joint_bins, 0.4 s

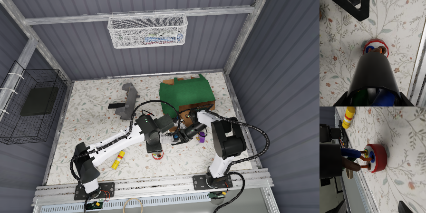R joints 10 103 55 -65 -57 -33, 198 -128 75, -35 79 -50, 31 -41 -86, 60. L joints -62 107 102 -80 2 27, 169 -22 154, 1 -8 -100, -100 -2 0, 57. Camera -87 -37 962, 51 -2 -86, -7 -100 -1

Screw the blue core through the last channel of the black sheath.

128 128 128 128 128 128 164 128 128 128 128 128 128 45
